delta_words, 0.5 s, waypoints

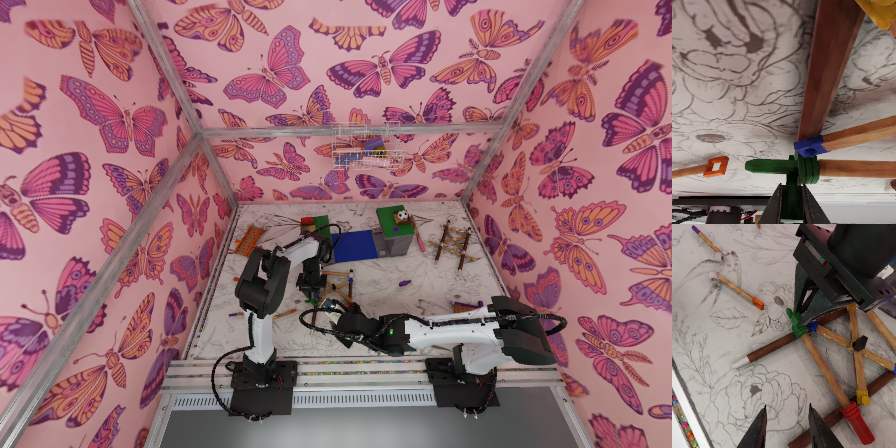R -12 768 251, -57 66 48, 57 -10 82, 28. L -94 842 347, -2 91 -40, 100 -2 -8, 13. Camera 886, -1 77 64, 100 1 0

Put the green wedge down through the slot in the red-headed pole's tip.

R right 0 tipaway 0 open 1 L right 1 up 19 away 4 tipaway 0 close 13
